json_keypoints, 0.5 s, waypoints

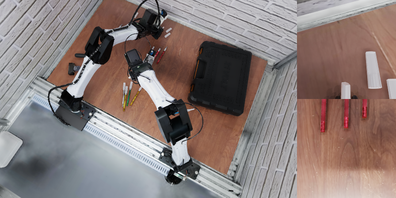R 325 58 86, 44 10 -89, 4 -100 -9, 26. L 648 123 16, 70 -28 -65, -35 -94 2, 11. Camera 11 -130 908, 23 12 -97, 47 -88 0
{"right": {"points": [272.6, 46.6, 193.5, 324.2, 81.2, 88.3, 325.9, 35.2, 84.1]}, "left": {"points": [563.6, 156.3, 94.4, 642.6, 108.6, 16.2, 653.4, 137.6, 15.5]}}

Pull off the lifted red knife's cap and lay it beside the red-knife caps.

{"right": {"points": [142.1, 54.5, 213.1, 190.8, 75.4, 102.9, 190.2, 28.6, 103.7]}, "left": {"points": [564.8, 154.8, 89.4, 642.7, 102.0, 11.5, 658.1, 145.1, 11.2]}}
